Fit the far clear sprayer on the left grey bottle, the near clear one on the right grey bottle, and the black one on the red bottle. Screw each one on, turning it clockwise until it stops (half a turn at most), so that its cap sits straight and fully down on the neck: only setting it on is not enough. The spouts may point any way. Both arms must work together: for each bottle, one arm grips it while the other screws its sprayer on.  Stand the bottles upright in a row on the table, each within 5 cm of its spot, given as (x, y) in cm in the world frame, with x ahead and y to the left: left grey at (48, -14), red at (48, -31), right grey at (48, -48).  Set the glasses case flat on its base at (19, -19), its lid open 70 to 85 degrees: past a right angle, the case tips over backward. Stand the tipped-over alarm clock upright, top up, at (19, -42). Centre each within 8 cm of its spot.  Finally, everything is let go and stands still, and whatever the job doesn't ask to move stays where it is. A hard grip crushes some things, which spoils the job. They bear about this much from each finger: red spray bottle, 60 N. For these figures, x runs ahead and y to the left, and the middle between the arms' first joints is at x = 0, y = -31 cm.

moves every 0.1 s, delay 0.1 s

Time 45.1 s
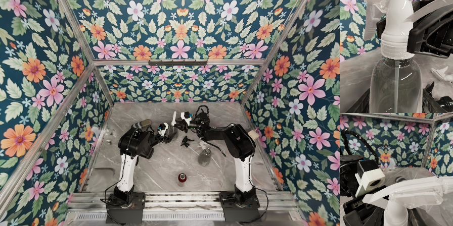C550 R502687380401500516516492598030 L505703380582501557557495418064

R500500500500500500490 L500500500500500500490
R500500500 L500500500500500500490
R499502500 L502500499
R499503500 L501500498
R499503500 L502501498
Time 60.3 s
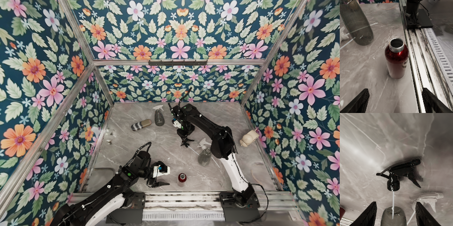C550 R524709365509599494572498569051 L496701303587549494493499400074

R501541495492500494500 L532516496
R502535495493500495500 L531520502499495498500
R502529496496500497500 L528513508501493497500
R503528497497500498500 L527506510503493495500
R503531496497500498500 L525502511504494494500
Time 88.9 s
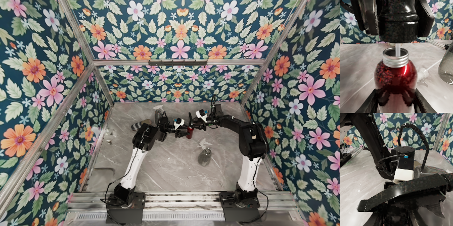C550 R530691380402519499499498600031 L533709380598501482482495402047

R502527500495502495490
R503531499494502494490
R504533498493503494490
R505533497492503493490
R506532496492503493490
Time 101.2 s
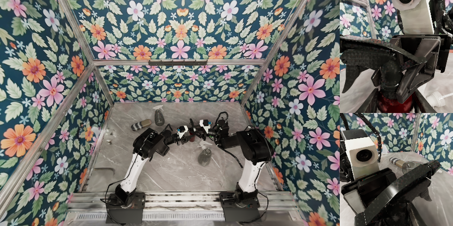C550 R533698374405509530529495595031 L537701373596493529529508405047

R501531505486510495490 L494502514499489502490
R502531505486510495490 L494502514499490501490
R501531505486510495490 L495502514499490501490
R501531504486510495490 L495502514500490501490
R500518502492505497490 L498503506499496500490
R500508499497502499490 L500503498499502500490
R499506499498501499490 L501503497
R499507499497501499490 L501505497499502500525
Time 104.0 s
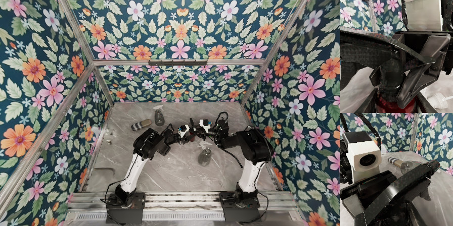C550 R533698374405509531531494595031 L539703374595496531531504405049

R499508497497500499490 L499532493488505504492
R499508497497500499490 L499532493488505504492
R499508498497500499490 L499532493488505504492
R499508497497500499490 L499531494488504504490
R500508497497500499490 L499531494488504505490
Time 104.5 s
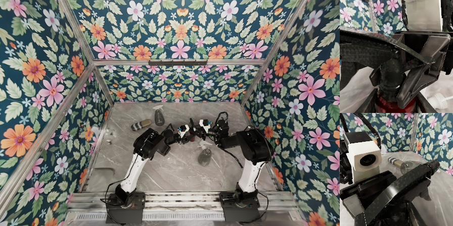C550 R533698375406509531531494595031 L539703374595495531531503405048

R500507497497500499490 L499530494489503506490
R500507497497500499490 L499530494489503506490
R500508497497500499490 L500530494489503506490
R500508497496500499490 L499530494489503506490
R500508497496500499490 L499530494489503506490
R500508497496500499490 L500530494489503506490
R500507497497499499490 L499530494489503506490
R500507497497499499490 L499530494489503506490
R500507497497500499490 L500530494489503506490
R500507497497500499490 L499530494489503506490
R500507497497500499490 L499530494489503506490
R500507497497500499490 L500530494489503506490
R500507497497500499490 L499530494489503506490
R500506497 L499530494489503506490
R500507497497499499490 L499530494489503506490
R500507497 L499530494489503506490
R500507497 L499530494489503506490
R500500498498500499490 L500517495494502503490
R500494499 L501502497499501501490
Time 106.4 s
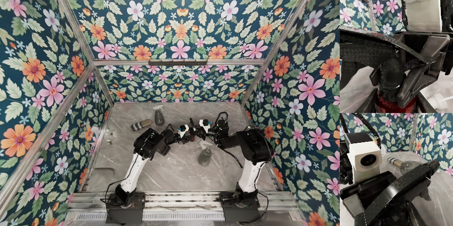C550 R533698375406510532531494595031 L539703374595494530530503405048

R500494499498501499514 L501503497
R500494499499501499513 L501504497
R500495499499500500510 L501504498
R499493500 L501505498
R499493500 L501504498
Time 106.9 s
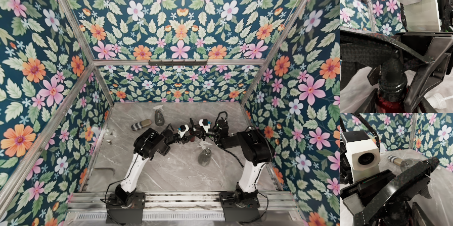C550 R533698374406512532532497595042 L539703374595494529530503404048

R499493499 L501504498
R499493500 L501504498
R499493500 L501504498
R510491496 L501504498
R520490493 L501504498
R531484489 L500504498
R537476488504499500500 L500504499
R538464488506498501500 L499491500498498501490
R538456487509497501500 L498479501498497501490
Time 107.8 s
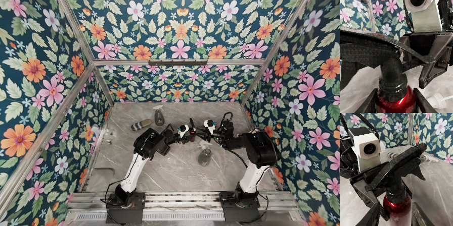C550 R542698371407514534535503594042 L539703374595494529529503404048

R525467487501500500500 L493478508498489501490
R513482488493503498500 L489476516500481499490
R503494490486506496500 L485476523504475498490
R501499493483509495500 L483477526505472497490
R502501496482511493500 L480477529506469497490
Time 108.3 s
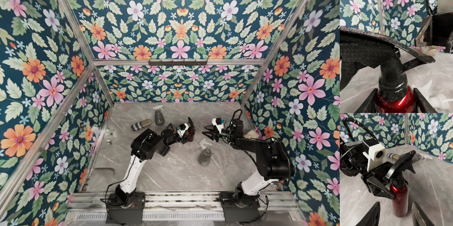C550 R550692368409519537539511591042 L537703376591501542542497409048

R504500498481512492500 L478477531507468497490
R504500499481512491500 L476478531507467498490
R504497502481512490500 L474478531507467498490
R504494503483511489500 L473479530506466498490
R505493503483511489500 L473479530506466499490
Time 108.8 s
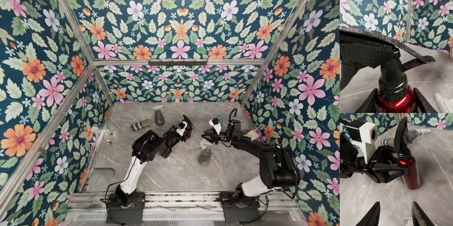C550 R550697364417540538552533579042 L532703384573502569569496427048

R506494502483511488505 L473480531506466499490
R506495501483510487505 L473480531506466499490
R505494501483509486500 L473480530506467499490
R505495501483508485500 L474481527507467499490
R506498500483508484500 L474483526507468499490
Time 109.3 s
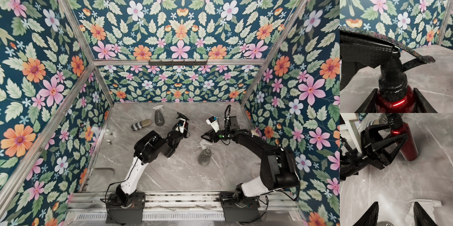C550 R551699363429562532565542563047 L525703394544503590590498456048

R507503498482507483500 L475485524506468499490
R507504497482506482500 L478493519506473499490
R507502498483505482500 L481501513505479499490
R506498500489504487500 L486501506505486499490
R507497499490504487500 L489507502503491500490
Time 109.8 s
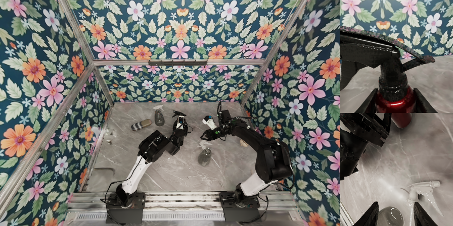C550 R551702361445582517577542548047 L521703402516500599599497484048

R506497499490503487500 L492513500502494502490
R503495503493502488500 L494515500501495502490
R503497503492501486505 L495514500500496503490
R505498500490501484505 L496512500499497504490
R505498501489500481500 L496510500498497505526
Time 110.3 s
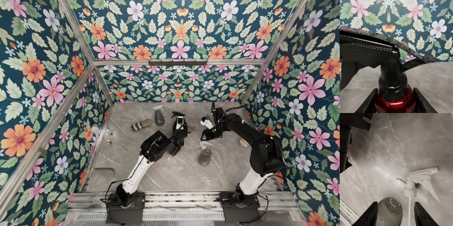C550 R552704359460592503584535541050 L519702402512495599599494488048

R506499499488499479500 L497508500498498505526
R507497498492500485500 L497504499499498504518
R508497497492499484500 L497487500503498500500
R509497496491499482500 L499476501506498497500
R505495501494499486500 L499474501507498496500
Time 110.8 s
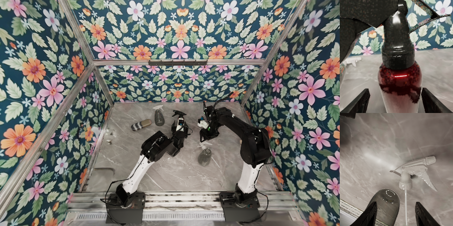C550 R553707358481597487589523539051 L519711402512505599599501488073

R504495500497500491500 L499472501508498496500
R506493499499501496500 L499470501509498495500
R505490503 L499470501509498495500
R502491506503501499500 L499470501509498495500
R501491507503501500500 L499470501509498495500
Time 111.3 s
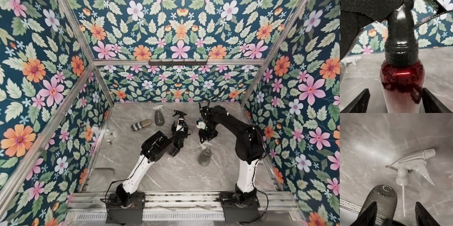C550 R554708356491597480590517539051 L519712402512506599599502488073

R501491507504501500500 L499470501509498495500
R500491507504501501500 L499470501509498495500
R500491507504501501500 L499471502509498495500
R500491507503501501500 L499472502508499495500
R500491507504501501500 L500475502507499495500
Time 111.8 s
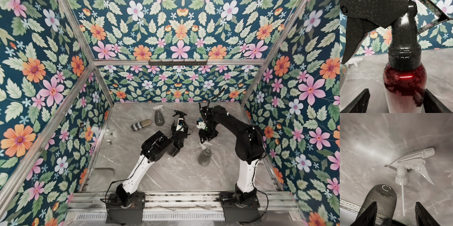C550 R554708356491597480590516539051 L518710402511504599599503489073

R500491507504501501500 L501477501506499495500
R500491507504501501500 L501477501506500495500
R500491507504501501500 L501477501506500495500
R500491507504501501500 L501478502506500495500
R500491507503501501500 L502478501506500495500
R499491507503501501500 L501478501506500495500
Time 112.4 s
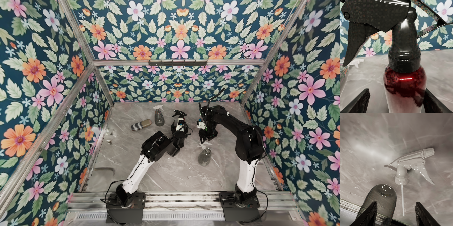C550 R554707357491598480590516539051 L518710402510503599599503490073

R499493504 L502478501506500495500
R500495501 L501479501505500495500
R501496500 L501479501505500495500
R501496501 L501479501505500495500
R500496501 L501479501505500495500
R500496500 L501479501505500495500
R500496501 L501479501505500495500
R501496501 L501480501505500495500
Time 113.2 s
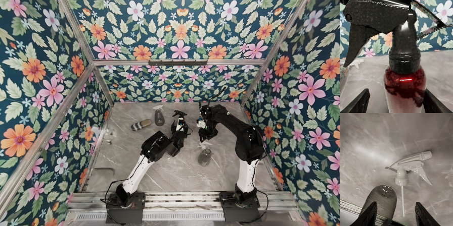C550 R553706358491598482590516539051 L518709402510502599599502490073

R501496501 L501482501504500496500
R500496501 L501488501503500497500
R500496501 L501494501
R500496501 L501497501
R500496501 L501497501
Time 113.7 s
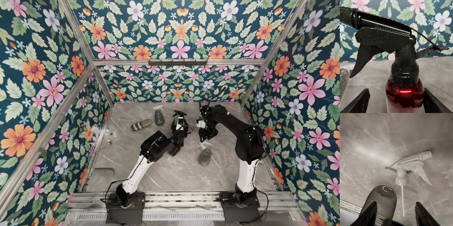C550 R553706358491598482590516539051 L518705402510499599599499490073

R500496501 L501497501
R500497501 L501497501
R500497500 L501497501
R500498500 L501497501
R501498500 L501497501
R501498500 L500496486
R500498500 L500494471
R500498500 L498494466
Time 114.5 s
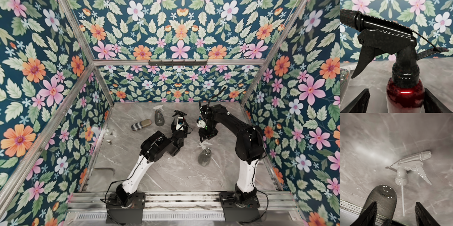C550 R553706358491598482591516539051 L518704401510498600600499490073

R500498500 L499493460
R500498500 L496493460
R500498500 L492496464499498501500
L481492471494497501500
L471489477489496501500
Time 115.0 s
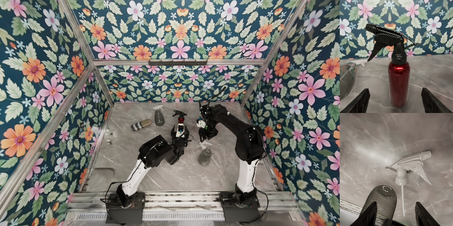C550 R553706358491598482591516539051 L517701384511499599599498489073

L469491482487496501500
L465496491483496501508
L461507498478496504508
L462518501477497506505
L462519502474498506500
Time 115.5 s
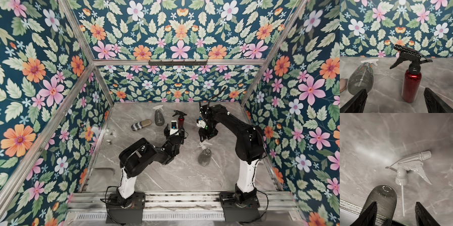C550 R553706358491598482591516539051 L505688381506508599600493495080

L463523501471499507500
L470526499474500507500
L471521504473499505507
L472520509471500503507
L471519517468498502505
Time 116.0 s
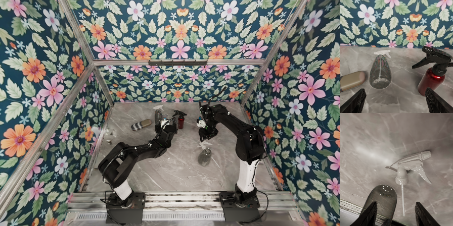C550 R553706358490598482591516539051 L492686386502534594600494500087

L470518521467498501500
L477524523465498501500
L481535524463499501500
L484547524460499502500
L483550522459498502500
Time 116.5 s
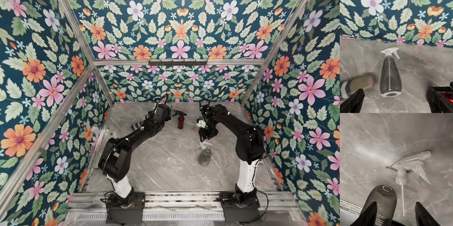C550 R553706358490598482591516539051 L483679402499554584599491507088

L488545507467499502500
L488541504470499501500
L489541500471499501500
L490537509473498501500
L488536503477497502500
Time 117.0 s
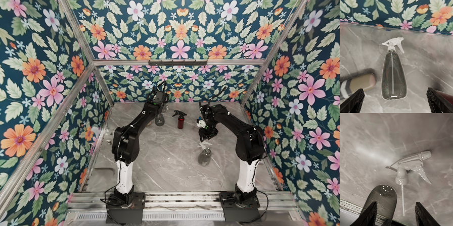C550 R553706358490598482591516539051 L480684414498575566599493511088

L490540494480498502500
L494542490483499502500
L497540493487499502500
L497537498489499502500
L497534499490498501500
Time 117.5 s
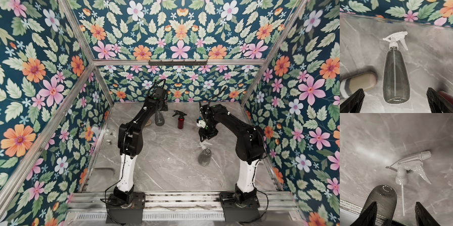C550 R553706358490598482591516539051 L479689416497582557599495513088

L497531500491498501500
L496530500492498501500
L495531500492498501500
L495529498492498501500
L495527498492499501500
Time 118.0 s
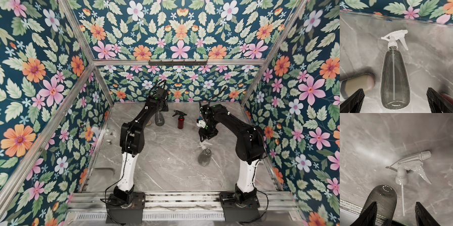C550 R553706358490598482591516539051 L480692418496583556599496513088

L495524497493499501500
L495522496493499501500
L495523496493499501500
L495523496493499501500
L495523496493499501500
L495523496493499502500
L495523496493499502500
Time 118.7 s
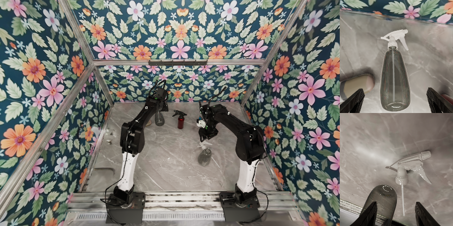C550 R553706358490598482591516539051 L480693419497583555599495513088

L496521496493499502500
L496517495494499501500
L497515496495499501500
L496515496495499501500
L496514496495499501500
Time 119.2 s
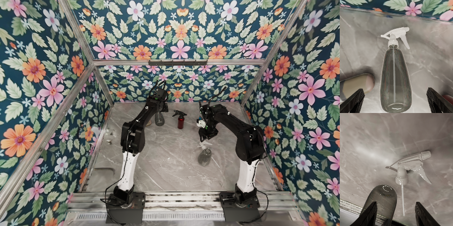C550 R553706358490598482591516539051 L479695419496584554599496513088

L496515496495499501500
L496515496495499501500
L497514496495499501500
L497515496495499501500
L497514496495499501500
L497515496495499501500
L497515496495499501500
L497514496495499501500
L496515496495499501500
L497515496495499501500
L497515496495499501500
L497515496495499501500
L496529500495498501500
L496543505495497501500
L496542505496497501500
L496547508496497501500
L496547510498497501500
L496545514
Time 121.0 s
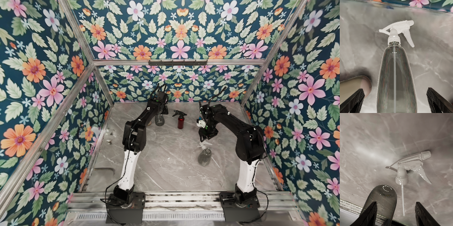C550 R553706358490598482591516539051 L479705420495586551599497515088

L495544513
L494539512
L494534511
L495532511
L496529512
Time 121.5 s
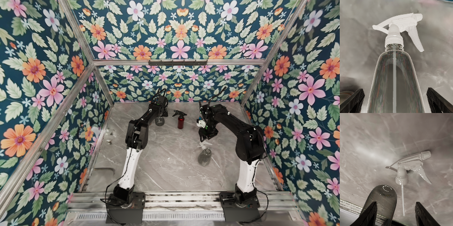C550 R553705358490598482591516539051 L478718425494586550599497517088

L497519510
L496516504
L494517499496499501494
L494517498496499501494
L494517497496499502488
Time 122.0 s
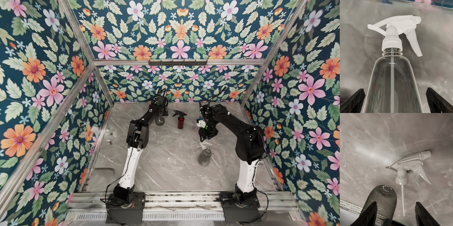C550 R553705358490598482591516539051 L479719429495585553598495517085

L494518494495500502488
L495518494495500502488
L495518494495500502488
L496518494495500502488
L497518494495500502488
